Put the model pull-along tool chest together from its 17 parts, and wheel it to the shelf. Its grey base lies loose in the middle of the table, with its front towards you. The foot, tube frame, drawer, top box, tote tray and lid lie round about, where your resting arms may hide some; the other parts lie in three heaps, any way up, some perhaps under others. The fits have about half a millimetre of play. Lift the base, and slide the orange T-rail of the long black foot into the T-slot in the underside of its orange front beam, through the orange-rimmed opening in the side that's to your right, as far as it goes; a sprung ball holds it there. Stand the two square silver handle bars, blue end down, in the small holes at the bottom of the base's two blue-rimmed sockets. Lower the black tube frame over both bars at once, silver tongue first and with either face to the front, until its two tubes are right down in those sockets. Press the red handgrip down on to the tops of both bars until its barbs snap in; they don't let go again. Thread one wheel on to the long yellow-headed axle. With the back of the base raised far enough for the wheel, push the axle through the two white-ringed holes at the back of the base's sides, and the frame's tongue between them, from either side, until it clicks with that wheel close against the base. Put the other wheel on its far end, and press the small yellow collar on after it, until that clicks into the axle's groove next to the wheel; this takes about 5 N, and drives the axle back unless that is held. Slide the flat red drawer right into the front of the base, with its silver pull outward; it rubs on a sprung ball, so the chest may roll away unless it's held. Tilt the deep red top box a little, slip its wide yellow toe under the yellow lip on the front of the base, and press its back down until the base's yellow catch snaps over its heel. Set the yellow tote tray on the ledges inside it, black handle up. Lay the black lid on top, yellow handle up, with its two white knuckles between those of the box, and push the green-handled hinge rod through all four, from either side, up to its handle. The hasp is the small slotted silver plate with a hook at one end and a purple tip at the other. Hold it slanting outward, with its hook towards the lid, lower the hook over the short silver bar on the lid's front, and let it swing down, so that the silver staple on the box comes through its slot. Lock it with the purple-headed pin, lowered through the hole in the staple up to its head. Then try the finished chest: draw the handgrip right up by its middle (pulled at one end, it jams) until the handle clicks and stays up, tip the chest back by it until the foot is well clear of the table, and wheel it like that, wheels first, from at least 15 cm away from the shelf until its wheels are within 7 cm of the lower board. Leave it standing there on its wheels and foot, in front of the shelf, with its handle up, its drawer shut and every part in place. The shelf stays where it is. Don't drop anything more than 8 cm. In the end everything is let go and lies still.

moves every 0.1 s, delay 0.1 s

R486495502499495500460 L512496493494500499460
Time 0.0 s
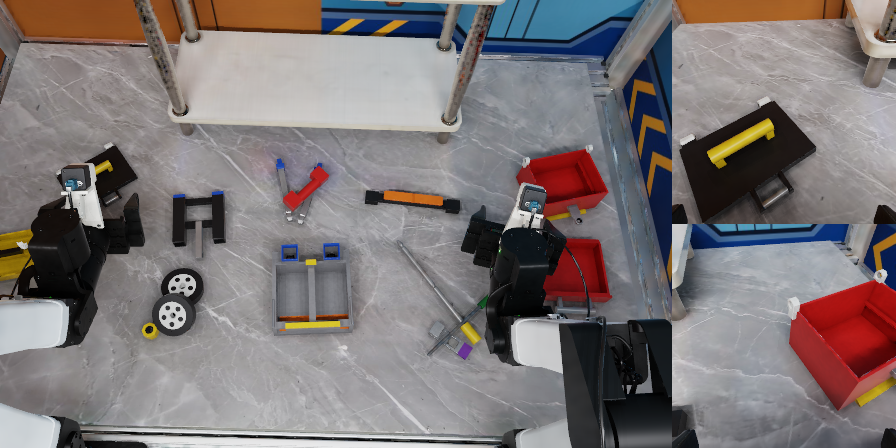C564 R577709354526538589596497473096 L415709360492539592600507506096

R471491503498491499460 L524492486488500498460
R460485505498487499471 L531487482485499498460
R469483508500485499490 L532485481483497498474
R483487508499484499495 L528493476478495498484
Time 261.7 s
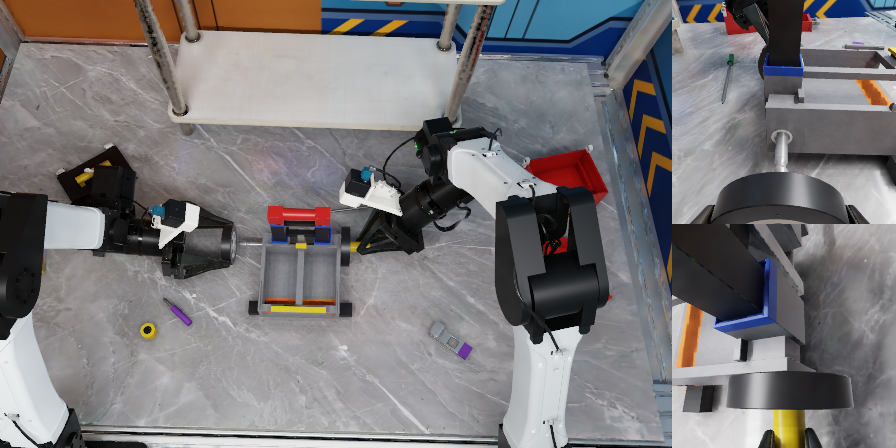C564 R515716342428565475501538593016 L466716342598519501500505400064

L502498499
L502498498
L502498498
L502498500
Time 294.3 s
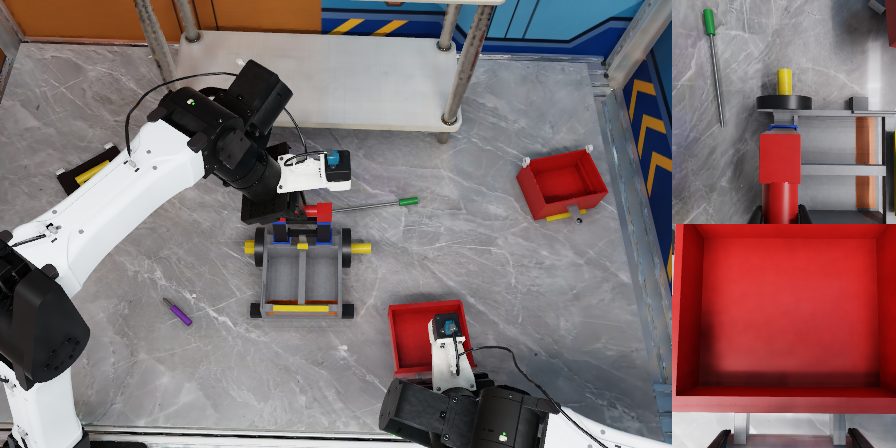C564 R540708286497589546600499509060 L494687342548588500501500400016

R479487494507510503490 L481545474485501516490
R469485488506506502490 L481545474485501516490
R478488494506507501490 L481545474485501516490
R479488495506507502490 L481545474485502516490
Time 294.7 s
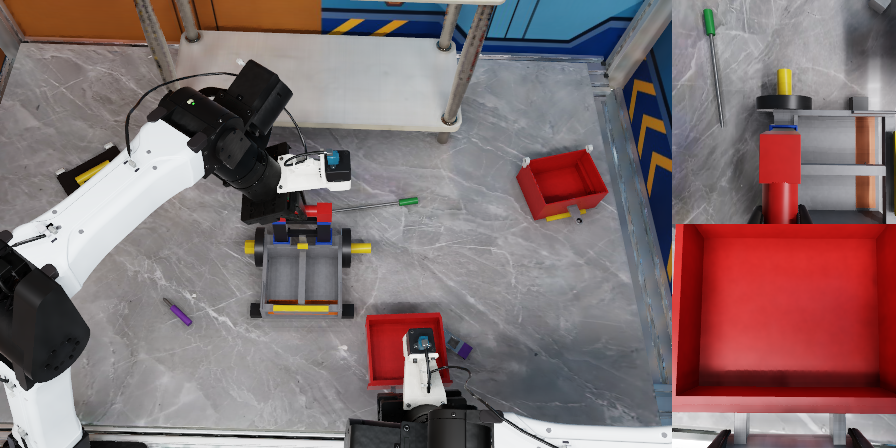C564 R531707281498588547600499505060 L494687342548588500501500400016

R477487493506506503490 L481545474485502516490
R468485489506504502490 L481545474485502516490
R477488494506503500490 L481545474485501516490
R478490496506503500490 L481545474485501516490
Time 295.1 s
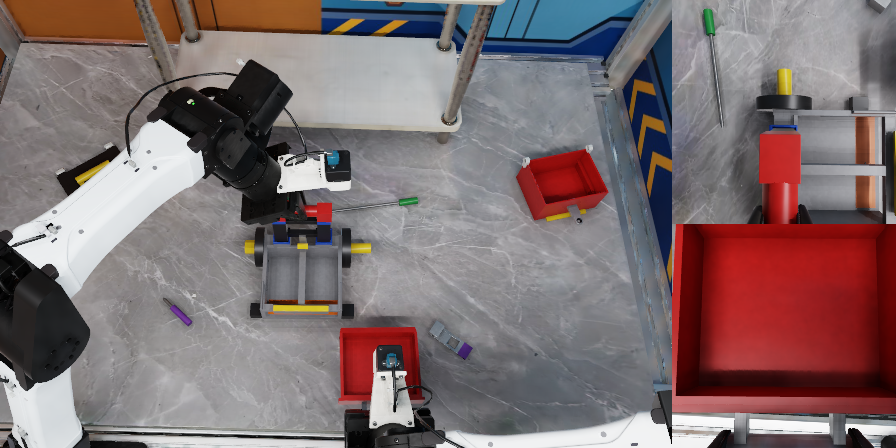C564 R521705276498588547600501502060 L494687342548588500501500400016

R475492497506503500490 L481545474485501516490
R467492495506502499490 L481545474485502516490
R476493499506502499490 L481545474485502516490
R478500509506501500490 L481545474485502516490
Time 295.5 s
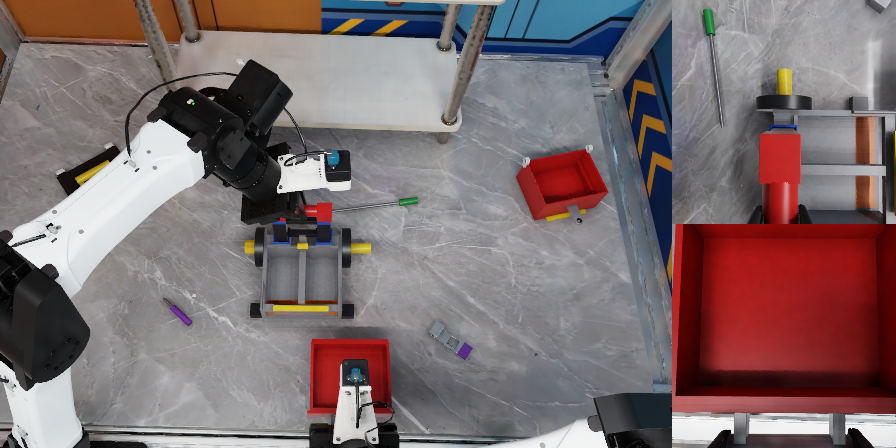C564 R510705272499588547600501501060 L494687342548588500501500400016

R477507518505501500490 L481545474485501516490
R471511523505501500490 L481545474485501516490
R475507521505500500490 L481545474485501516490
R480505520505499501490 L481545474485502516490
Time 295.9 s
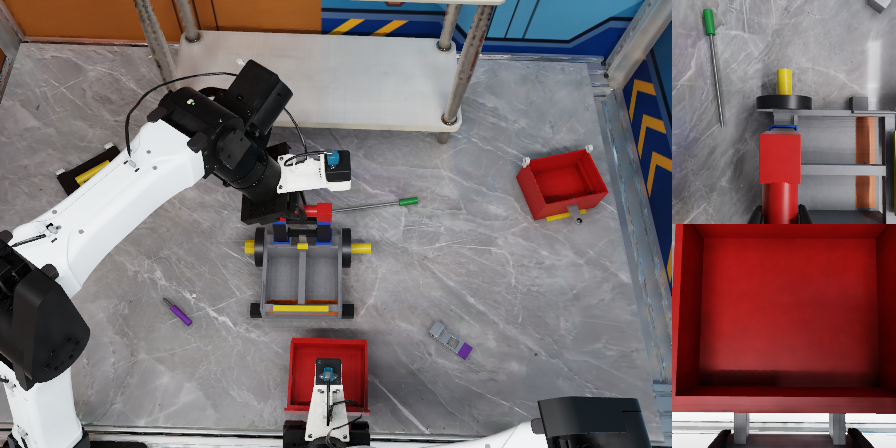C564 R503710274501588547600500498060 L494687342548588500501500400016

R484504520506498501490 L481545474485502516490
R486505522506499500490 L481545474485502516490
R488504521506499499490 L481545474485501516490
R490502519506499499490 L481545474485501516490
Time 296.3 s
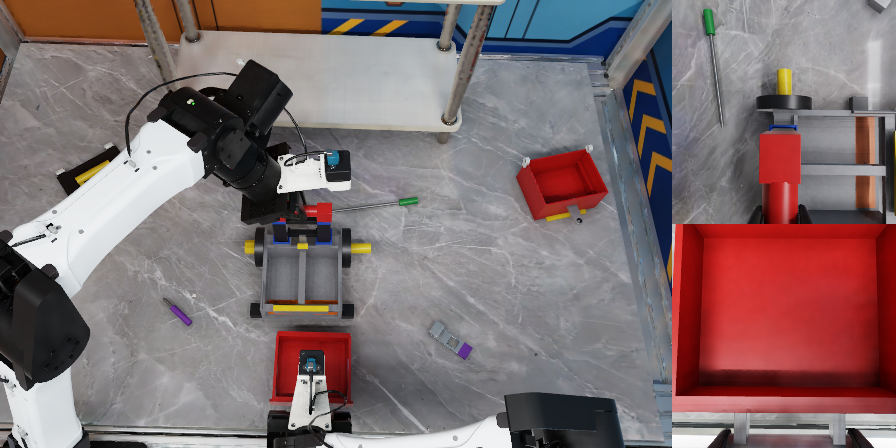C564 R498714277500588547600501498060 L494687342548588500501500400016

R491499518506498499490 L481545474485501516490
R493498517506499499490 L481545474485502516490
R494498517506499499490 L481545474485502516490
R495498516506499499490 L481545474485502516490
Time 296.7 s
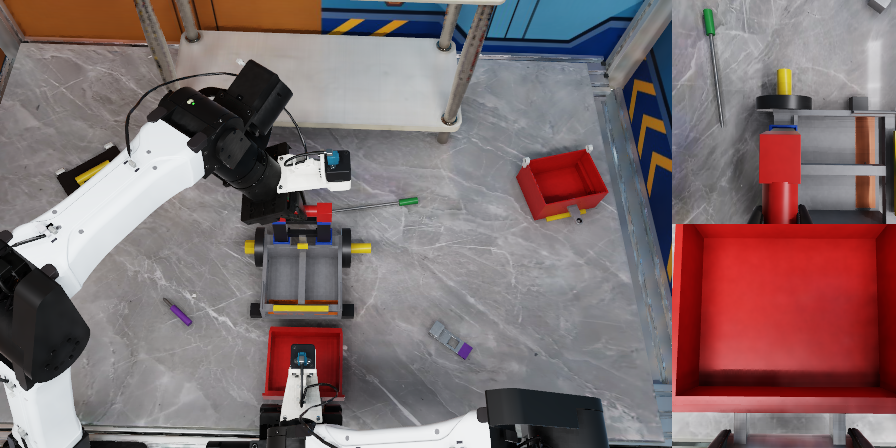C564 R495716279499588547600502499060 L494687342548588500501500400016

R495499516505499499490 L481545474485501516490
R497497515505500499490 L481545474485501516490
R498496513505500498490 L481545474485501516490
R500495511505500498490 L481545474485502516490
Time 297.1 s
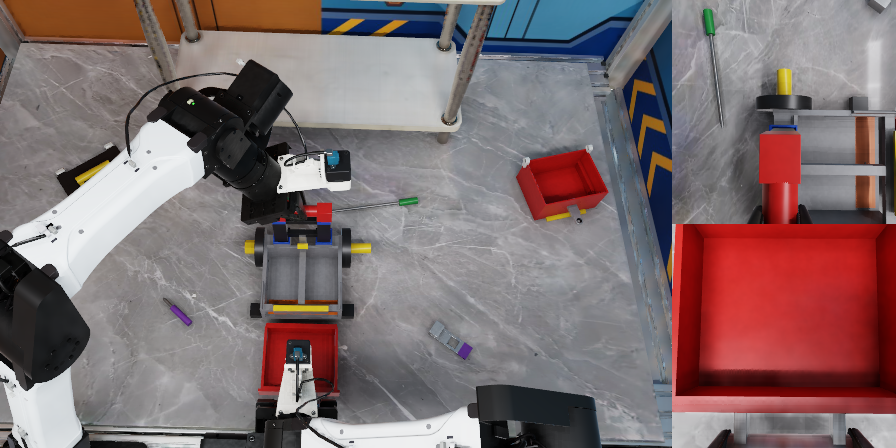C564 R494717281498588548600502499060 L494687342548588500501500400016

R500494510505500498490 L481545474485502516490
R502494510505500498490 L481545474485502516490
R502494510505500498490 L481545474485501516490
R503495510505500498490 L481545474485501516490
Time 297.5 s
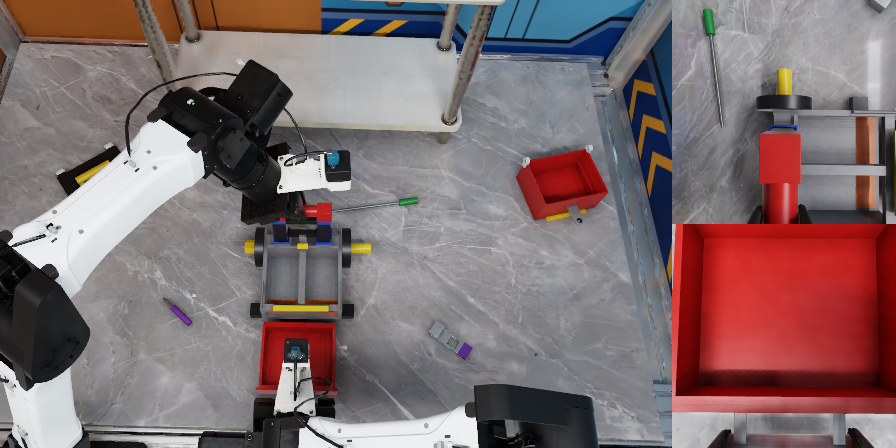C564 R493717282498588548600503499060 L494687342548588500501500400016

R503497507504500498490 L481545474485501516490
R503498504503500498490 L481545474485502516490
R502499502 L481545474485502516490
L481545474485502516490
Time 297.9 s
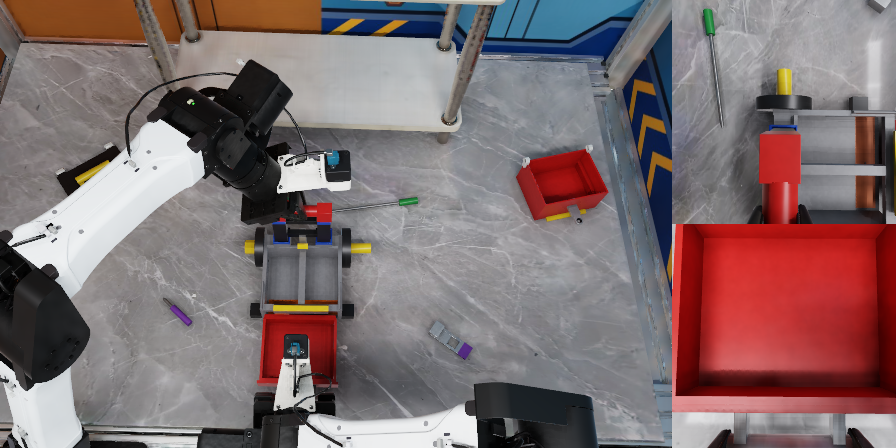C564 R494716284499586552600501499060 L494687342548588500501500400016

L481545474485501516490
L481545474485501516490
L481545474485501516490
R500500499499499500490 L481545474485502516490
R501500499498499500490 L481545474485502516490
L481545474485502516490
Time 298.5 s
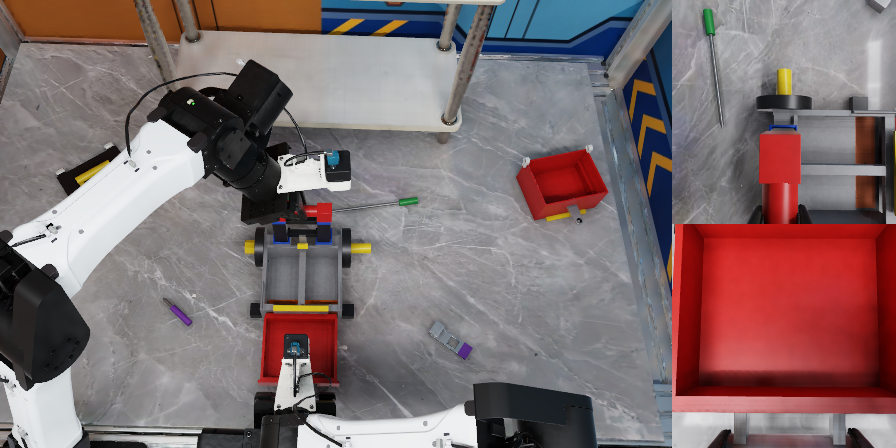C564 R494716284500585552600500500060 L494687342548588500501500400016

L481545474485501516490
L481545474485501516490
R500500498 L481545474485501516490
R500500498 L481545474485502516490
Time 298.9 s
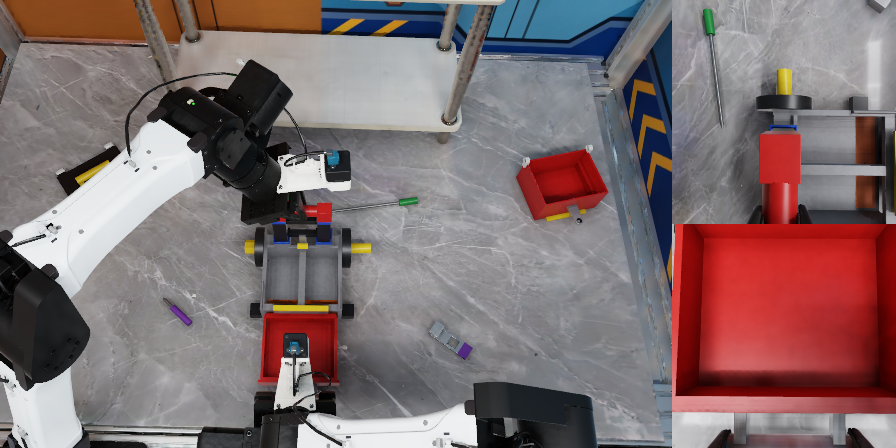C564 R494716284500585552600500500060 L494687342548588500501500400016

R500500498 L481545474485502516490
R500500498 L481545474485502516490
L481545474485501516490
L481545474485501516490
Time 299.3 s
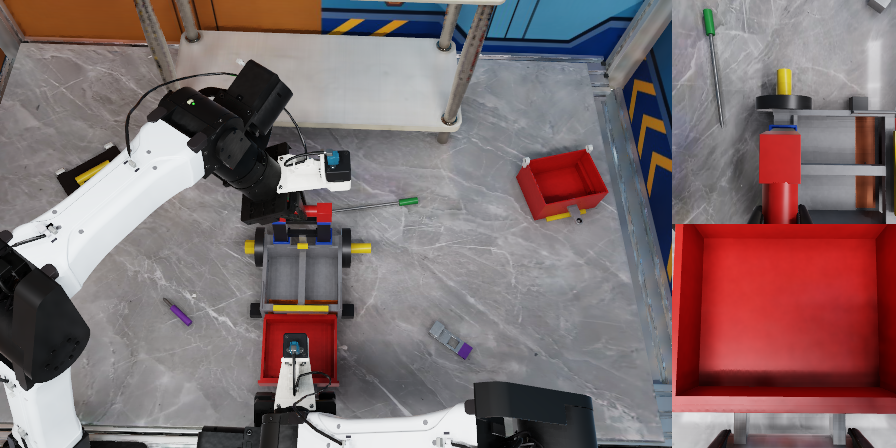C564 R494716284500586551600500501060 L494687342548588500501500400016

L481545474485501516490
L481545474485502516490
L481545474485502516490
L481545474485501516490
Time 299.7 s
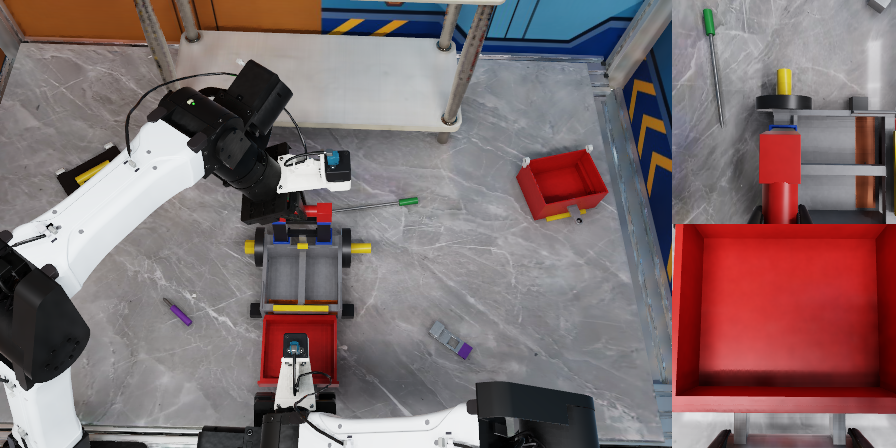C564 R494716284499586551600500501060 L494687342548588500501500400016

L481545474485501516490
L481545474485501516490
R501501503 L481545474485502516490
R500501506 L481545474485502516490
R500500507 L481545474485501516490
R499499508 L481545474485501516490
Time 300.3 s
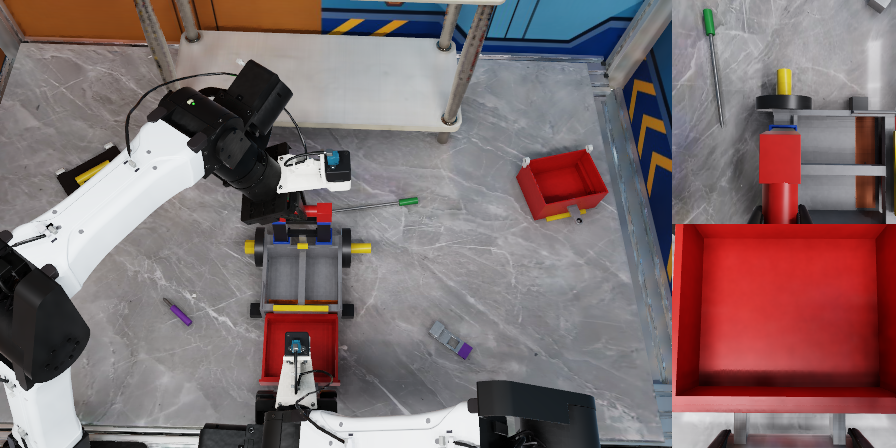C564 R494716285500586551600500500060 L494687342548588500501500400016

R499499508 L481545474485501516490
R499500508 L481545474485502516490
R499500508 L481545474485502516490
R500500509 L481545474485501516490
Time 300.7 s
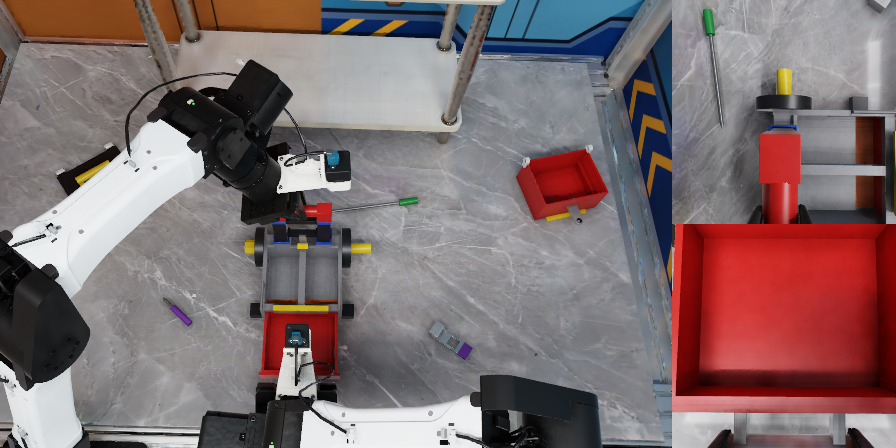C564 R494716287499586550600501500060 L494687342548588500501500400016

R500500509 L481545474485501516490
R499500509 L481545474485501516490
R500500509 L481545474485502516490
R500500508 L481545474485502516490
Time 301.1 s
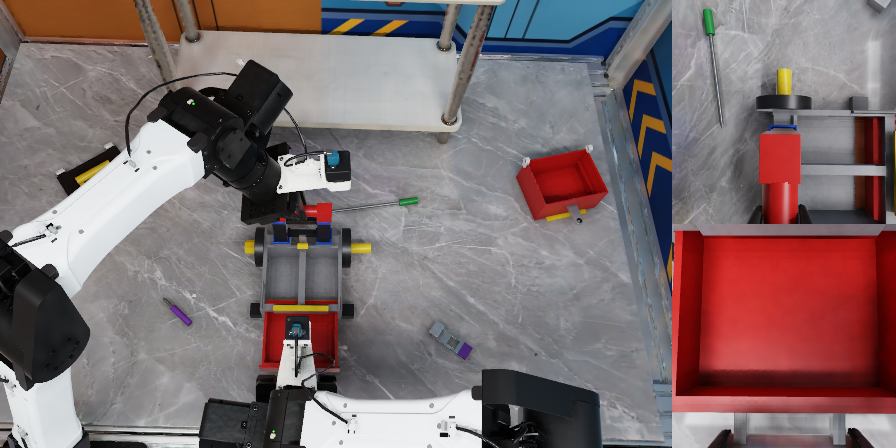C564 R494716289499586550600501500060 L494687342548588500501500400016

R499500509 L481545474485501516490
R499500509 L481545474485501516490
R499500508 L481545474485501516490
R499500508 L481545474485502516490
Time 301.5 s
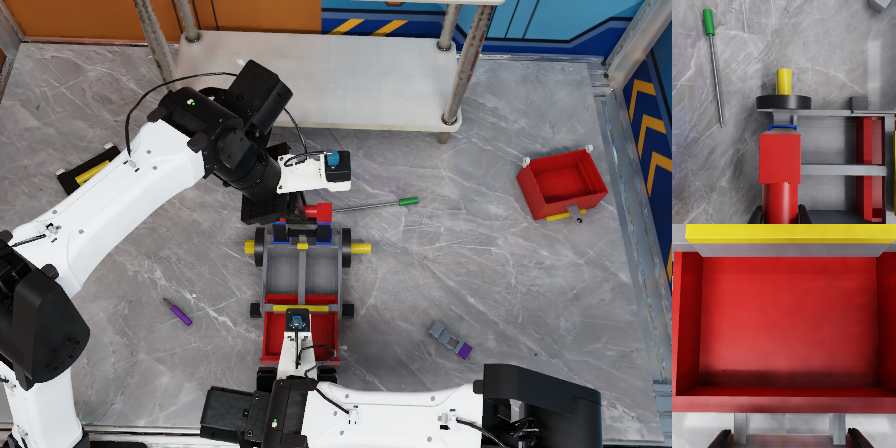C564 R494716292499586550600501500060 L494687342548588500501500400016

R499500509 L481545474485502516490
R499499509 L481545474485501516490
R499500509 L481545474485501516490
R499500510 L481545475485501516490
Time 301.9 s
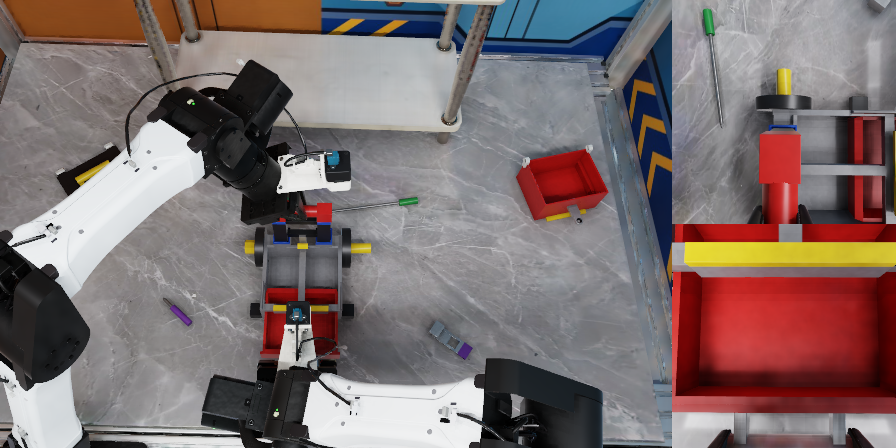C564 R494716294499587550600501500060 L494687342548588500501500400016

R499500509 L481545474485501516490
R499499509 L481545474485501516490
R499499510 L481545475485501516490
R499500509 L481545475485501516490
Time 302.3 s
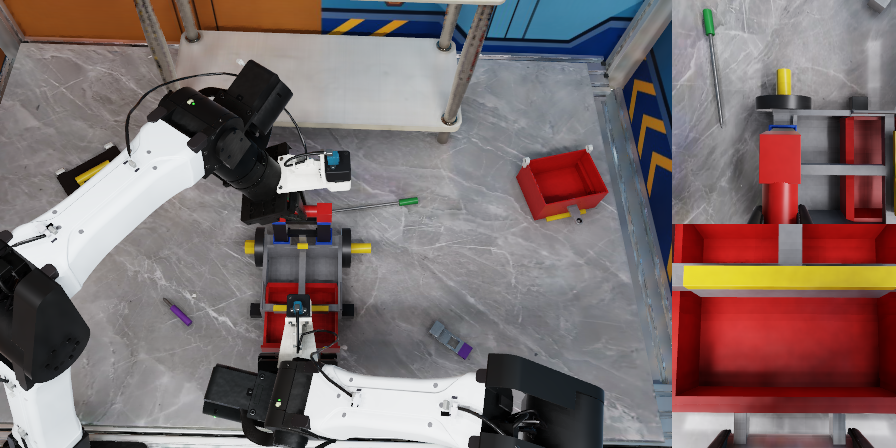C564 R494716296499587550600501500060 L494687342548588500501500400016

R499500510 L481545474485501516490
R498499510 L481545474485501516490
R498499510 L481545475485501516490
R498500511 L481545475485501516490
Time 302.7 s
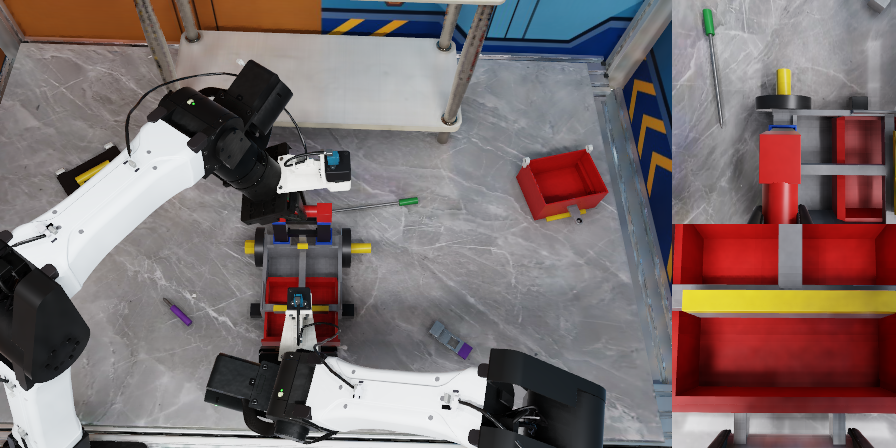C564 R494716299499587550600501501060 L494687342548588500501500400016

R498500512 L481545475485502516490
R498499511 L481545475485501516490
R498499511 L481545475485501516490
R498499512 L481545475485501516490
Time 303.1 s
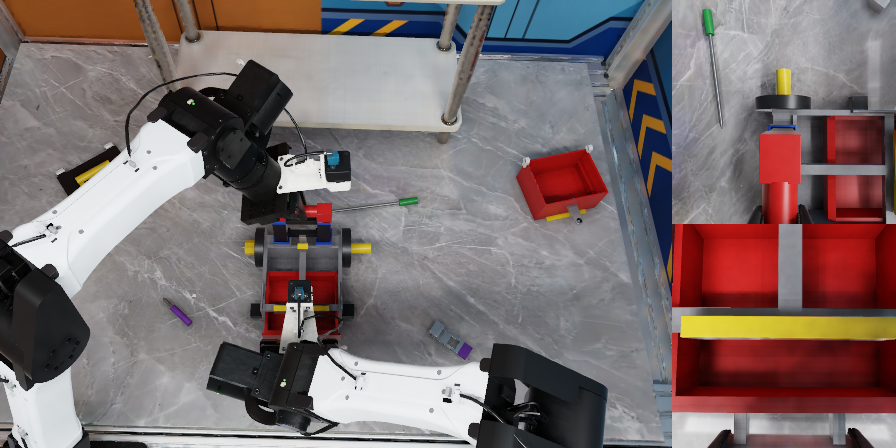C564 R494716301498587550600501501060 L494687342548588500501500400016

R498499512502501499490 L481545475485501516490
R497499513 L481545475485501516490
R497499515 L481545475485501516490
R497499515 L481545475485501516490
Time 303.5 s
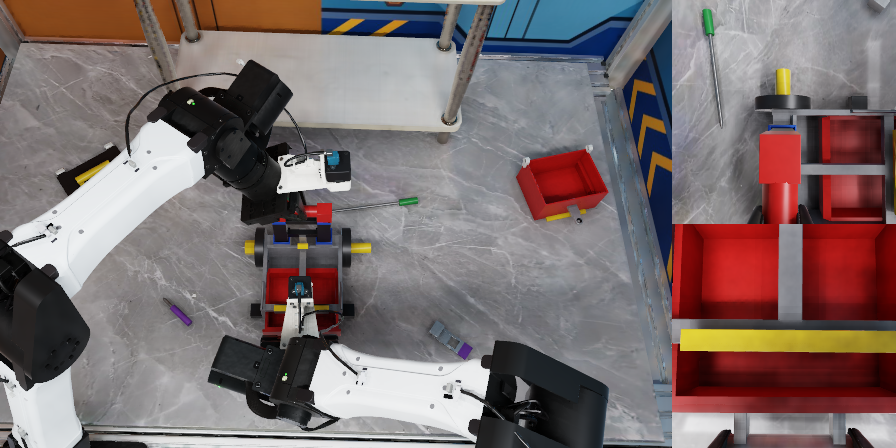C564 R494716302498587549600501501060 L494687342548588500501500400016

R498500517 L481545475485501516490
R497500517502502499490 L481545475485501516490
R497501515502502499490 L481545475485502516490
R497501516502502499490 L481545475485502516490
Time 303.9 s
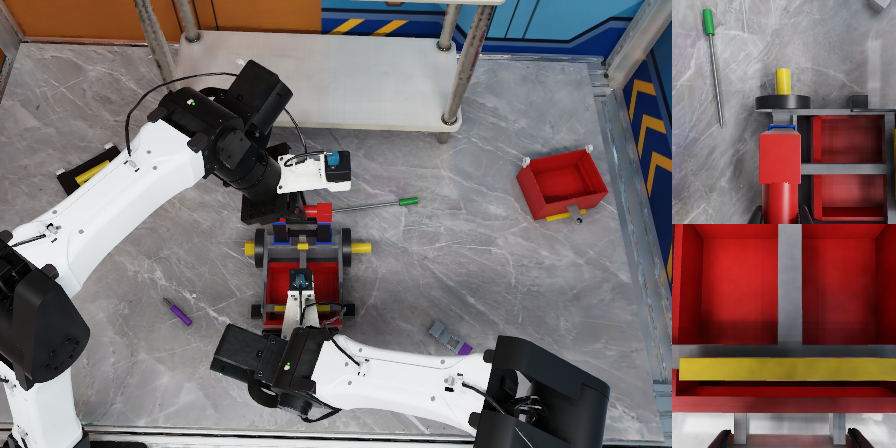C564 R495716305498587549600501502060 L494687342548588500501500400016

R497501516503502499490 L481545475485501516490
R497501515503502499490 L481545475485501516490
R497501513503502499490 L481545475485501516490
R497500510502502499490 L481545475485501516490
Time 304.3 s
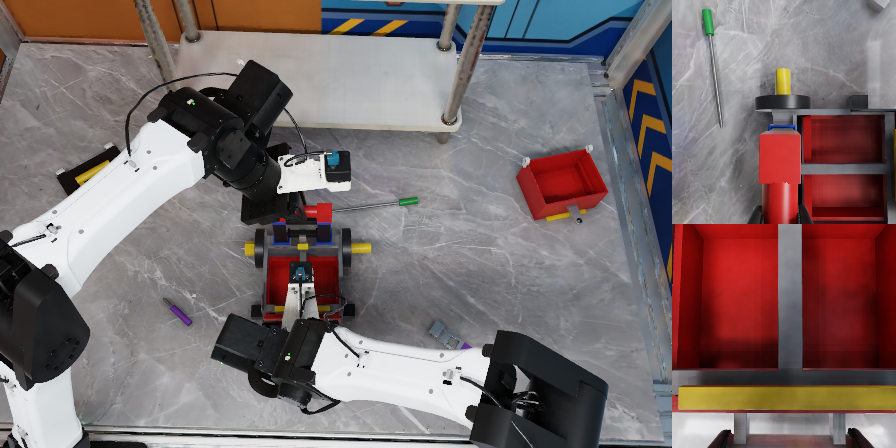C564 R495716307498587549600501502060 L494687342548588500501500400016

R497500510502502499490 L481545475485501516490
R497500510502502499490 L481545475485501516490
R497500510503502499490 L481545475485502516490
R498500508503501499490 L481545475485501516490
